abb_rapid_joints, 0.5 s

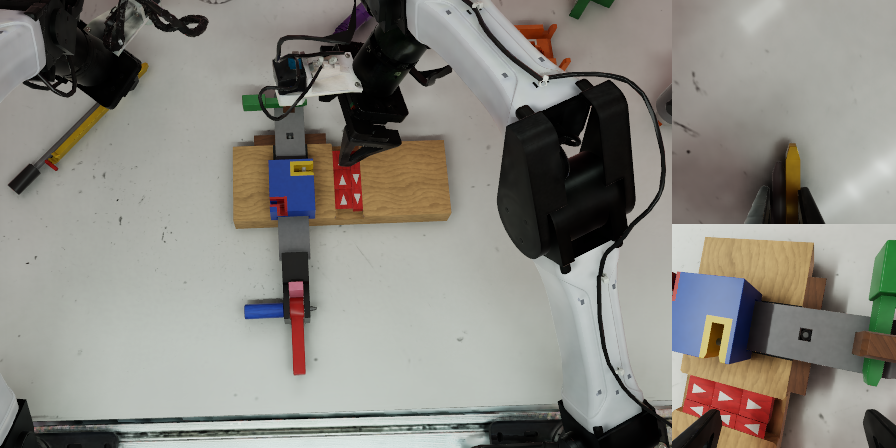R joints 25 138 120 -76 -29 -77, 379 -43 59, -24 41 -88, 96 22 -17, 92. L joints -6 124 88 -36 11 32, 469 224 14, 28 -22 -94, -63 -78 -1, 16. Camera 0 0 854, 31 -5 -95, -3 -100 4
T_ROB_R: MoveAbsJ [24.6,138.2,119.9,-76.0,-29.2,-77.0], vmax, fine, tool0;
T_ROB_R: g_MoveTo 91.6;
T_ROB_L: MoveAbsJ [-6.1,124.3,87.8,-35.8,10.6,31.9], vmax, fine, tool0;
T_ROB_L: g_MoveTo 15.7;

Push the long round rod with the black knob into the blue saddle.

T_ROB_R: g_MoveTo 91.7;
T_ROB_L: MoveAbsJ [-7.7,122.3,84.7,-34.8,10.6,30.8], vmax, fine, tool0;
T_ROB_L: g_MoveTo 13.0;
